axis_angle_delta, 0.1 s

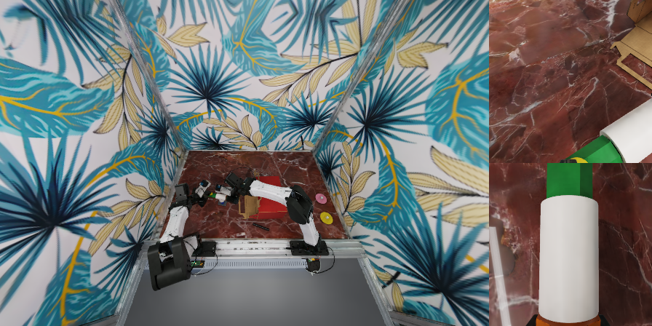R 256 147 95, 10 48 -87, 98 -20 1, 33. L 277 260 124, 62 -54 -56, -66 -75 -1, 0. Camera -105 62 890, 63 -2 -78, -1 -100 2

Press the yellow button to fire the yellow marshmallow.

right rotation: 0.94 -0.33 0.13 0.1; gripper: 0.0
left position: -0.4 0.0 -0.6; rotation: -0.05 0.98 0.21 1.1
